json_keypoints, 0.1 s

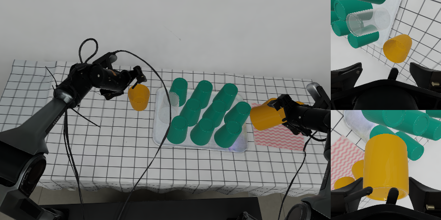R 340 -387 224, 54 13 -84, 56 69 46, 71. L 425 96 185, 43 -40 -81, -25 81 -53, 99. Camera 5 10 838, 45 -5 -89, 4 -100 8
{"right": {"points": [275.3, -402.3, 324.1, 314.1, -418.6, 202.8, 365.0, -355.9, 244.9]}, "left": {"points": [373.7, 143.3, 282.4, 410.1, 144.0, 153.5, 440.1, 47.3, 216.5]}}

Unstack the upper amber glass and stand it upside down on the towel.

{"right": {"points": [274.4, -424.2, 325.5, 324.4, -438.3, 214.4, 352.8, -401.7, 233.9]}, "left": {"points": [380.1, 137.3, 274.1, 423.3, 149.5, 147.7, 448.5, 46.4, 203.2]}}
